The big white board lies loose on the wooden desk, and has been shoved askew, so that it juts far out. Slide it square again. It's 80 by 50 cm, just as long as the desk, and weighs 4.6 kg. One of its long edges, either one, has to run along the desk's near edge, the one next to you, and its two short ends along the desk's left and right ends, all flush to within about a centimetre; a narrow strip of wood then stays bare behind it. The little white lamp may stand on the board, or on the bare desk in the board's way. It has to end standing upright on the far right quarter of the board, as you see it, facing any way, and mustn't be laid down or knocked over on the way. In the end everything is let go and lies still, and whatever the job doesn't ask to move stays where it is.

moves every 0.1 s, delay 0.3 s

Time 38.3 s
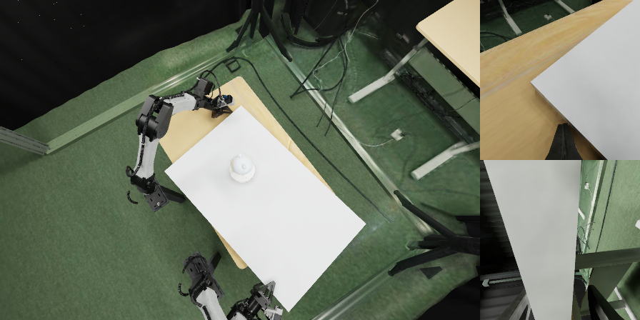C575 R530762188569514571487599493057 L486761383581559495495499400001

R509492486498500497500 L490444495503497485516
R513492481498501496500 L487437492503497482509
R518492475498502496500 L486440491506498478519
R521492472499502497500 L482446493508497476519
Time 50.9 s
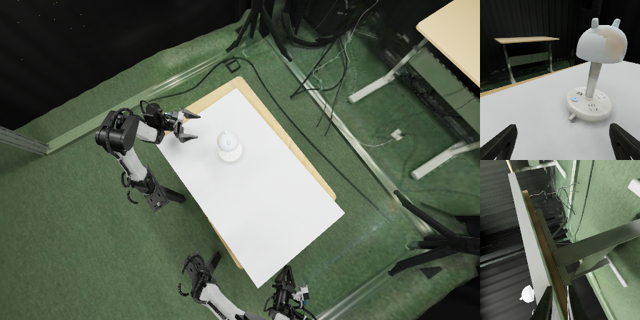C575 R548765202532530590469593480016 L450733351600504493493499400094

R501489501501500497500
R501489501501500497500
R501489501501500497500
R501489501501500497500
R501489501501500497500
R501489501501499497500
R501490501501499497500
R500490501501499497500
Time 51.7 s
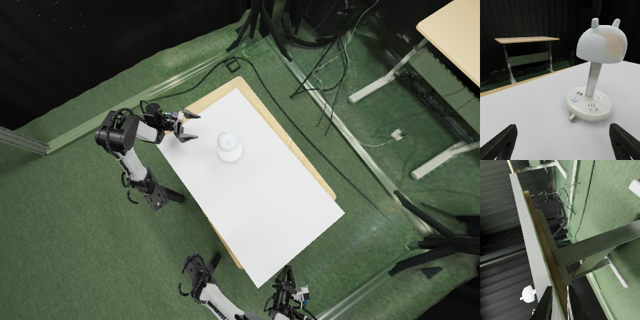C575 R548765202532530590470593480016 L450733351600504493493499400094

R500486503501499497500
R500481504501499497500
R499482506501500497500
R496485508
R494490509503500499500
R495491509503499499500
R495490509504499500500
R494489509505499500500
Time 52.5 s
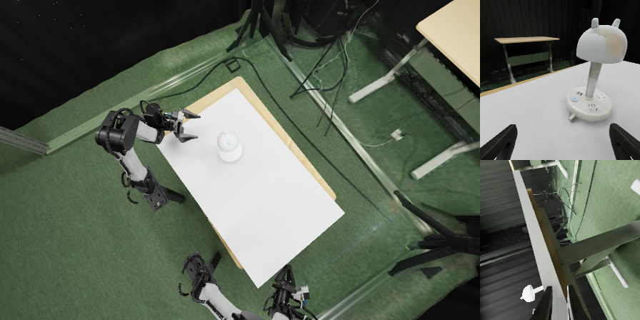C575 R547762204532530590470593480016 L450733351600504493493499400094

R489487513507498503500
R483486519510496506500
R472484528514495509500
R461481536517495512500
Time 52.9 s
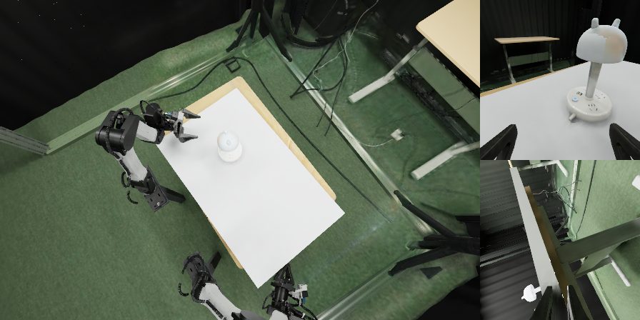C575 R546763205532529590469593481016 L450733351600504493493499400094

R457480539517495511500
R454480542518494511500
R455481542518493511500
R458482540517493509500
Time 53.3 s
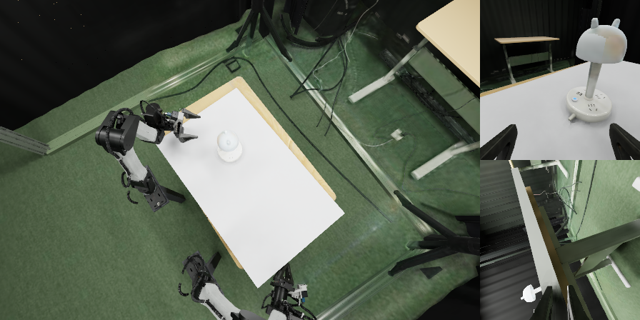C575 R545762205533529590470593481016 L450733351600504493493499400094

R460481537516493508500
R461481535515493507500
R462481534515492507500
R461480534515492506500
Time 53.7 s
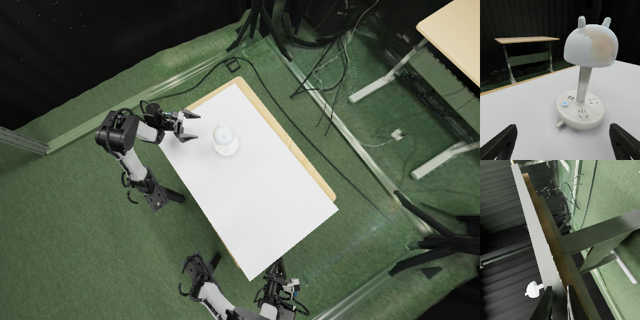C575 R538761211532527591468593484016 L450733351600504493493499400094

R465480531516492506500
R465480530516491506500
R466480529516491505500
R465479528515490505500
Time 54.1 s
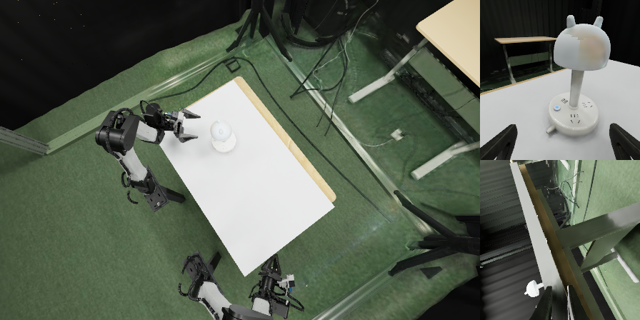C575 R533761215532527591467593484016 L450733351600504493493499400094

R466480528515490505500
R466479528516489506500
R465479528516489505500
R464479528516488505500
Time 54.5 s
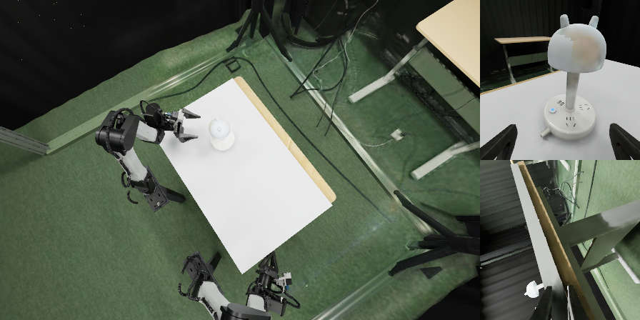C575 R531762217534527590467593484016 L450733351600504493493499400094

R463480528515488505500
R463480528515488505500
R463480528516487506500
R463480528517486506500
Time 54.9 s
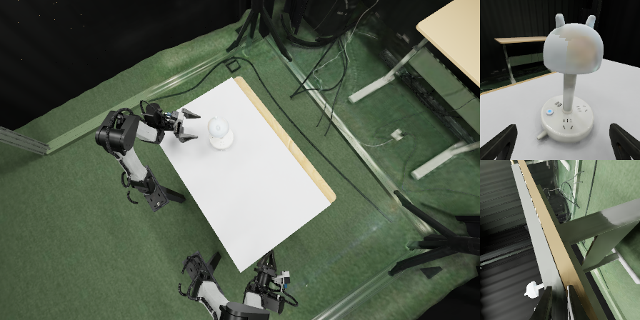C575 R530761218535527590468593484016 L450733351600504493493499400094

R463480528517485506500
R463480528517485506500
R463480528517485506500
R463480528517485506500
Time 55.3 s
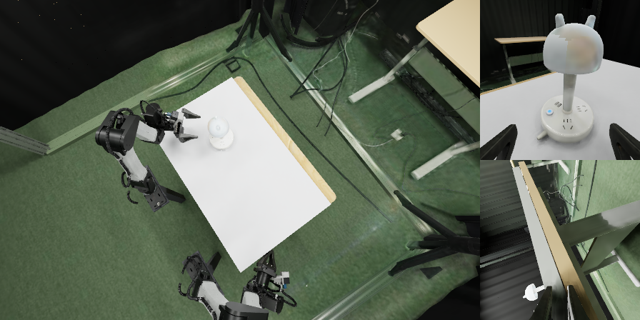C575 R529761218536528589468593483016 L450733351600504493493499400094

R463480528517485506500
R463480528517485506500
R473483519514489504500 L513500497500504499495
R482487510511492502500 L525499494500508499495
R493490500507495500500 L537500492500512499490
R501494491503498499500 L543503489499514499492
R504495489502499498500 L534505492498510500495
R502481487500501496526 L529506493497507500491
